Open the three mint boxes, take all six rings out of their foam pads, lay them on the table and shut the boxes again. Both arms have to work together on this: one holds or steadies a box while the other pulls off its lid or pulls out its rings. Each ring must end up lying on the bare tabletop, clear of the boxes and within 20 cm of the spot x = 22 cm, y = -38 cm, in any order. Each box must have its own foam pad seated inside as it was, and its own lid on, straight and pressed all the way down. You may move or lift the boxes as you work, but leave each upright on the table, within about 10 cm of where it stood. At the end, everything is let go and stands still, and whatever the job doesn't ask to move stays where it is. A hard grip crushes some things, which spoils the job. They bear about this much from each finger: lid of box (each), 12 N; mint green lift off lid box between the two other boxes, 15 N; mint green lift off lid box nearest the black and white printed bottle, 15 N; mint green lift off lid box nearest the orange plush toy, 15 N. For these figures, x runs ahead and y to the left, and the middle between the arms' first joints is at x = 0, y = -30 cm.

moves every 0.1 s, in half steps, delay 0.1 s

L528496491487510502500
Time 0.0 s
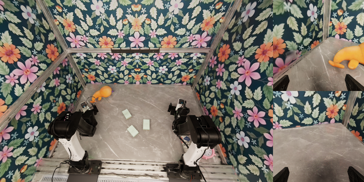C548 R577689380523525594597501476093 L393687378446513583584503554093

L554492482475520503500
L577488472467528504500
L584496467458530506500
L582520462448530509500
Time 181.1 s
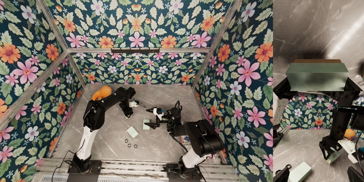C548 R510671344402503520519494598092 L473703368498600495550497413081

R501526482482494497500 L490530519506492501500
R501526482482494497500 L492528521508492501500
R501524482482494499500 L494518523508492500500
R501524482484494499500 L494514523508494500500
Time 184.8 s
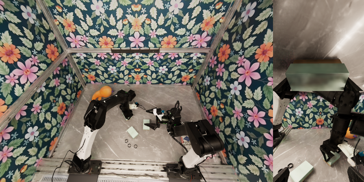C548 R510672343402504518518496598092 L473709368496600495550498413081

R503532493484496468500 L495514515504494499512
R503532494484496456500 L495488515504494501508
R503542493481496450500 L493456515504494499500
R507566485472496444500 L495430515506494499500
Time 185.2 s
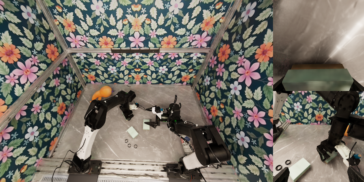C548 R510671346403515519518491598092 L473711368497600495550498413092

R506574477469496439500 L493416515506494499500
R506568467471494440500 L493410507507496495500
R509564463473494440500 L490408498508496491500
R513562466473496440500 L490416490511500476500
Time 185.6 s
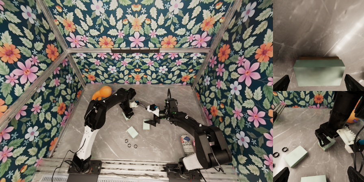C548 R511676348410540519517491598092 L474704369497600496550498413092

R514558470472496442500 L492420490517504463500
R513558472472496442500 L496432487519508451500
R516556470474496442500 L511438496525510442500
R516552470474496442500 L522444500528514438500
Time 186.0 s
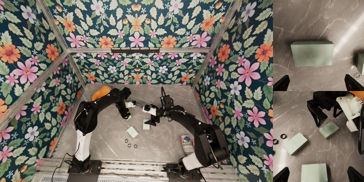C548 R511680349424563516514491599092 L470698364509600498549494413092

R518548471476498443500 L528442503529514434500
R519546473477498441500 L531438506531516433500
R522546471477498441500 L531436506531516433500
R522544471477498441500 L532432504533516433500
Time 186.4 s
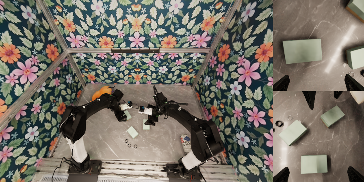C548 R511684349446583512510492599092 L469695358536593503542487410092

R524542472477500441500 L530430502533516433500
R526540470477500441500 L530428502533518431500
R528538471477502441500 L528426501533518431500
R530538469478502441500 L528424501535518431500
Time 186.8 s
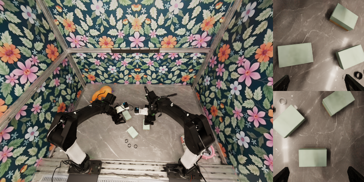C548 R511688350465593510507492599092 L470693354557582507535484408092

R531536467479502439500 L527422497535518431500
R531542467478502453500 L525418495537518432500
R530548469482504468500 L523414494537518432500
R531554467481504480500 L520412493537518432500
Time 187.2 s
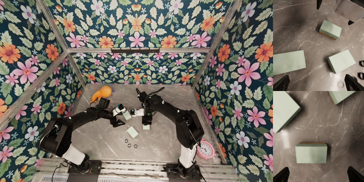C548 R511692351487599508505493600092 L471690350577563510526482405092

R524556468484504487500 L517412495537518434500
R518550469484502489500 L516418501532514447500
R515538472483502491500 L514418499532514451500
R511526474485502493500 L511420498531514453500
